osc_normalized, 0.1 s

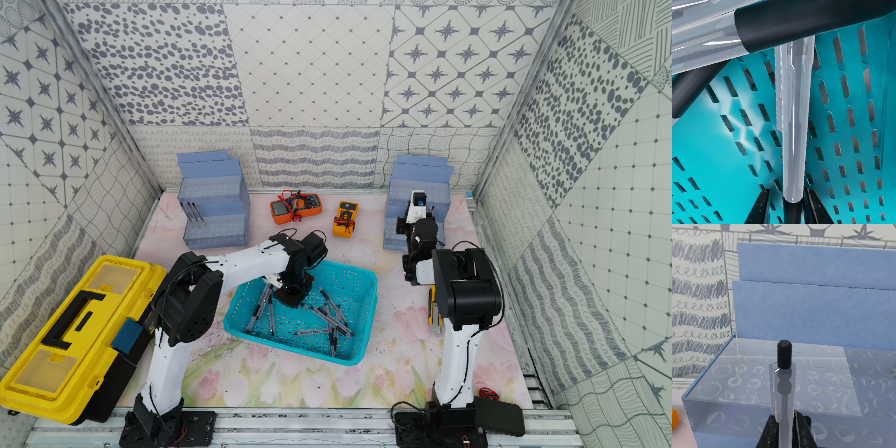R 558 -295 149, 100 -4 -3, -4 -100 5, 9. L 307 40 18, -2 0 -100, 85 -53 -2, 22. Camera -115 -67 888, 63 0 -78, 0 -100 1

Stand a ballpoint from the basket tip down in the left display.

[-0.002, 0.000, -0.031, 0.000, 0.018, 0.000, 0.49, -0.004, 0.000, 0.000, 0.004, 0.002, -0.001, 1.00]
